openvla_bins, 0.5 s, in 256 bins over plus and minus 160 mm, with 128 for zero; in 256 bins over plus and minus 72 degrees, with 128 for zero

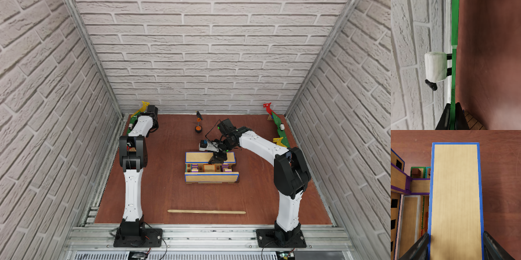R 76 138 906, -57 52 63, -1 -78 63, 63. L -363 17 1042, -76 27 60, 64 47 60, 4. Camera 903, 0 -63 -78

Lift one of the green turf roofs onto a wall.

128 130 131 128 128 128 62 128 128 128 128 128 128 0
